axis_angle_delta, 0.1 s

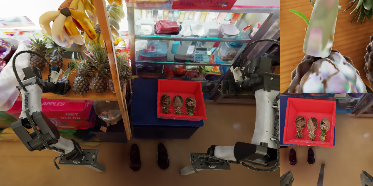R 283 -412 939, 49 1 -87, 3 -100 1, 93. L 350 483 832, 61 -19 -77, -25 -97 4, 76. Camera -154 16 1555, 55 2 -84, 3 -100 0

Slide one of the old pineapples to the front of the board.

right position: 0.0 0.0 0.0
left position: 0.2 0.2 0.2; rotation: 0.77 -0.64 -0.06 0.6; gripper: 9.3
